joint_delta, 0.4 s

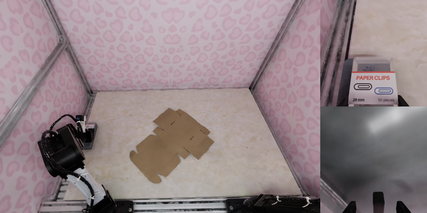R joints -146 106 66 -50 -1 62, -258 -484 26, 2 0 -100, 46 89 1, 46. L joints 36 107 43 22 30 22, 394 488 45, 82 -1 -58, -1 -100 2, 50. Camera -131 72 866, 64 1 -76, -1 -100 -2

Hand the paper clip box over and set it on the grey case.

R500506485514488498499 L494509512504489488458
